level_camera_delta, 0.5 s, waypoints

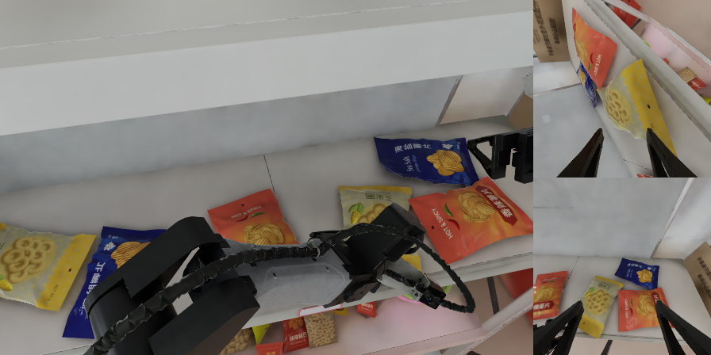R 356 390 403, -23 52 82, 97 0 26, 93. L 213 594 331, 48 69 55, -46 73 -51, 55. Camera 682, 0 76 64, 100 0 0

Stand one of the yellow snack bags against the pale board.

R500501500 L485559475532502470499
